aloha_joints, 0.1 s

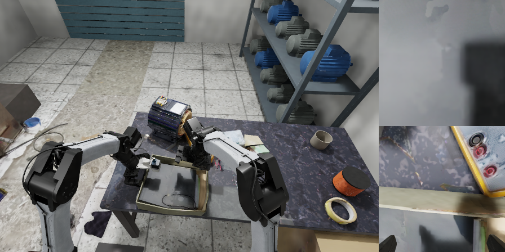R joints 28 114 89 -51 -7 38, 373 -74 76, 15 23 -96, -14 -96 -25, 95. L joints -18 118 79 -48 24 79, 344 117 16, -8 -39 -92, -99 14 3, 95. Camera -71 -63 801, 67 -1 -74, 2 -100 2
[-0.313, 2.064, 1.383, -0.846, 0.416, 1.383, 1.00, 0.497, 1.993, 1.561, -0.893, -0.128, 0.664, 1.00]

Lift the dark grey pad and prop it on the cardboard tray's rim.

[-0.317, 2.074, 1.357, -0.819, 0.408, 1.371, 1.00, 0.494, 2.007, 1.526, -0.847, -0.130, 0.662, 1.00]
